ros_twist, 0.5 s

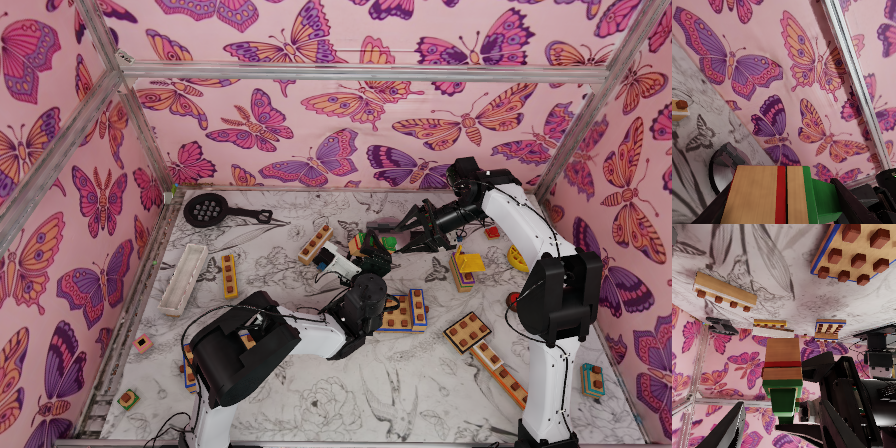R 413 -86 193, -6 80 -60, -99 -14 -9, 53. L 398 4 197, 100 1 0, 0 -50 87, 63. Camera -116 71 879, 64 -1 -77, 0 -100 1

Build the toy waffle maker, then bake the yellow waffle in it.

right_twist: {linear: {x: -0.001, y: 0.000, z: -0.001}, angular: {x: 0.00, y: 0.00, z: 0.00}}
right_gripper: {position: 0.053}
left_twist: {linear: {x: 0.000, y: -0.001, z: 0.000}, angular: {x: 0.00, y: 0.00, z: 0.00}}
left_gripper: {position: 0.049}
